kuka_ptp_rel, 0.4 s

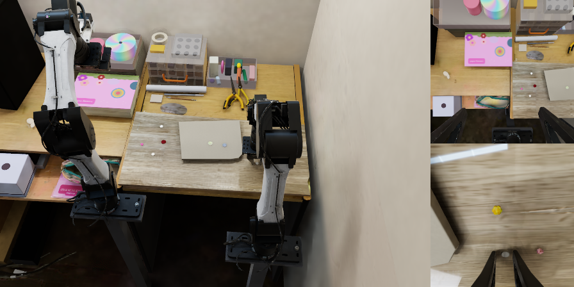R joints 5 104 58 -45 1 5, 283 -153 13, 0 -1 -100, 20 -98 1, 24. L joints 14 78 98 -84 6 12, 258 343 315, 44 11 -89, 22 -98 -1, 95. Camera -445 -221 1056, 58 17 -80, 28 -96 0

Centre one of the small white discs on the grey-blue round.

R: PTP_REL {A1 0.00, A2 0.17, A3 0.32, A4 -0.41, A5 -0.01, A6 0.00}
R: GRIP(0.1)
